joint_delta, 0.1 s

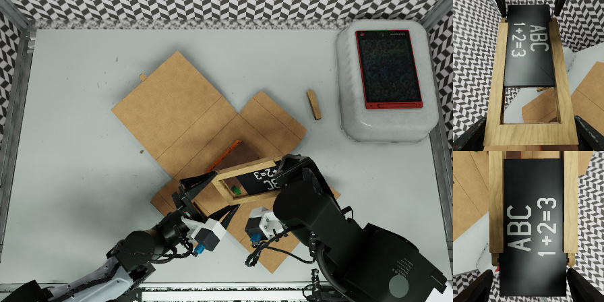R joints 50 75 86 -68 28 -81, 253 -125 282, 66 7 -75, 62 52 59, 77. L joints -49 86 16 76 4 38, 240 7 187, 60 -80 8, -61 -52 -60, 84. Camera 155 7 851, 25 -1 -97, -1 -100 1

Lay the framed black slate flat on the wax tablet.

R500500502499500500514 L501504499496496502485
